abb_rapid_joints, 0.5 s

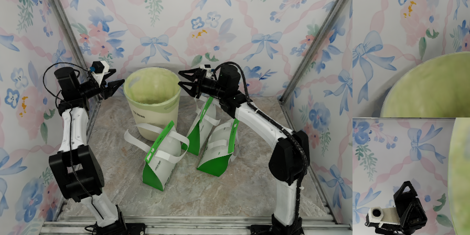R joints 29 117 108 10 -39 90, 477 69 391, 39 92 1, 1 1 -100, 50. L joints 21 99 90 2 67 25, 478 324 396, 70 -72 -5, -69 -65 -32, 49. Camera -143 84 899, 64 1 -77, 1 -100 0
T_ROB_R: MoveAbsJ [28.7,116.7,107.6,10.1,-39.0,89.8], vmax, fine, tool0;
T_ROB_R: g_MoveTo 50.3;
T_ROB_L: MoveAbsJ [21.5,98.7,90.3,1.6,66.8,25.1], vmax, fine, tool0;
T_ROB_L: g_MoveTo 49.3;

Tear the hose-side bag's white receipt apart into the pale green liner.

T_ROB_R: MoveAbsJ [28.3,113.9,105.9,11.2,-39.2,89.7], vmax, fine, tool0;
T_ROB_R: g_MoveTo 50.5;
T_ROB_L: MoveAbsJ [21.8,97.1,90.7,1.2,68.2,25.1], vmax, fine, tool0;
T_ROB_L: g_MoveTo 49.7;
